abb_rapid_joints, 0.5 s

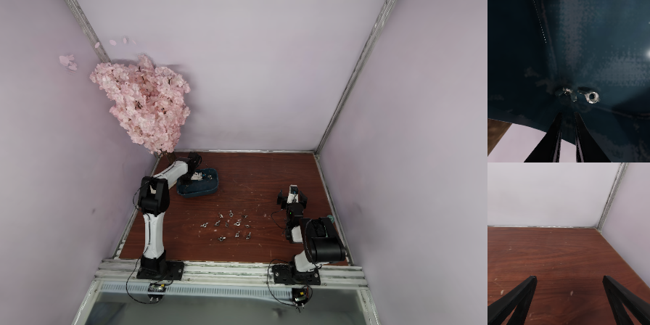R joints 3 89 11 68 10 -1, 363 -318 111, 97 -13 -22, -12 -99 7, 93. L joints -10 130 103 -55 -32 66, 470 314 53, 19 50 -85, -93 -18 -32, 18. Camera -101 -86 930, 63 3 -77, 3 -100 -1
T_ROB_R: MoveAbsJ [2.7,89.5,10.6,67.7,10.3,-1.3], vmax, fine, tool0;
T_ROB_R: g_MoveTo 92.7;
T_ROB_L: MoveAbsJ [-9.6,129.5,102.7,-55.1,-32.4,65.9], vmax, fine, tool0;
T_ROB_L: g_MoveTo 18.0;

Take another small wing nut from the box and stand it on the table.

T_ROB_R: g_MoveTo 92.6;
T_ROB_L: MoveAbsJ [-9.4,130.4,101.5,-53.8,-32.2,66.0], vmax, fine, tool0;
T_ROB_L: g_MoveTo 18.3;
